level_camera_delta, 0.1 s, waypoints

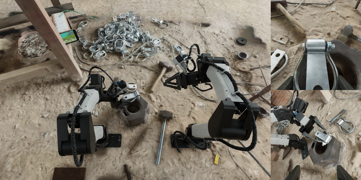R 143 584 394, -92 39 7, 33 65 68, 55. L -53 715 385, 83 52 21, 30 -9 -95, 65. Camera 816, -1 86 52, 100 1 0

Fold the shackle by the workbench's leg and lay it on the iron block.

R500500499499501499501 L500502500500500500459
